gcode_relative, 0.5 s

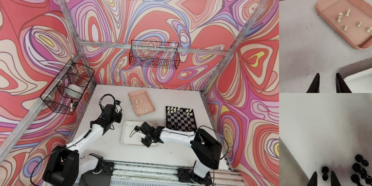R 192 14 29, 16 28 -95, 86 -51 0, 19. L 336 218 134, 73 -19 -66, -25 -97 0, 22. Camera -93 53 882, 65 3 -76, 7 -100 3

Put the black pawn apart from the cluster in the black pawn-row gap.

T1 G91 G1 X-0.4 Y-0.6 Z-0.3 A-0.2 B0.0 C0.0 S14.2
T2 G91 G1 X0.0 Y0.0 Z0.0 A0.0 B0.0 C0.0 S22.7
